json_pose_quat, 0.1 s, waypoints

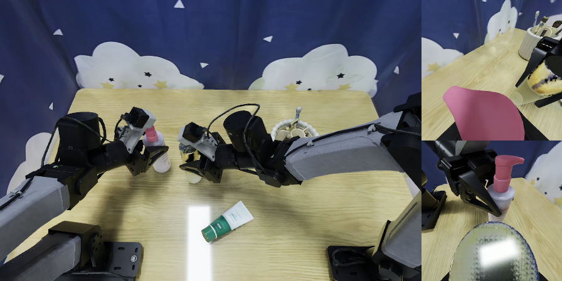R 216 113 99, 18 88 -45, 98 -20 0, 42. L 251 186 115, 58 -67 -47, -75 -66 0, 48. Camera -70 41 636, 53 2 -85, 2 -100 -1
{"right": {"position": [0.216, 0.113, 0.099], "rotation": [0.333, -0.658, -0.539, -0.407], "gripper": 0.042}, "left": {"position": [0.251, 0.186, 0.115], "rotation": [0.213, 0.780, -0.355, 0.469], "gripper": 0.048}}

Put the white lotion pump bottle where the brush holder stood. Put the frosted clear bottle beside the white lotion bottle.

{"right": {"position": [0.221, 0.111, 0.092], "rotation": [0.319, -0.673, -0.528, -0.408], "gripper": 0.020}, "left": {"position": [0.244, 0.187, 0.108], "rotation": [0.219, 0.781, -0.359, 0.461], "gripper": 0.020}}
